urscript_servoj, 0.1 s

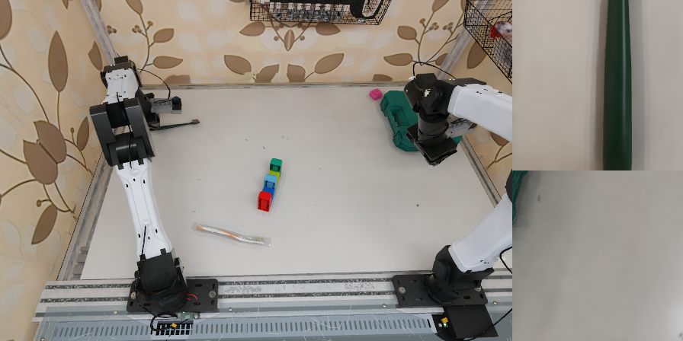R joints 5 95 72 -62 25 78, 319 -347 123, 12 -41 -90, -96 -28 0, 58. L joints 17 149 136 -63 12 96, 542 435 30, 27 -12 -95, -95 -18 -25, 34. Camera -175 122 748, 58 -1 -81, -2 -100 0
servoj([0.0862, 1.6584, 1.2573, -1.0760, 0.4442, 1.3641]) # right
rq_move(97) # right
servoj([0.3025, 2.6069, 2.3743, -1.0960, 0.2007, 1.6729]) # left
rq_move(162) # left

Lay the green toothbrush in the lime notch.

rq_move(96) # right
servoj([0.2999, 2.6234, 2.3639, -1.0885, 0.2030, 1.6731]) # left
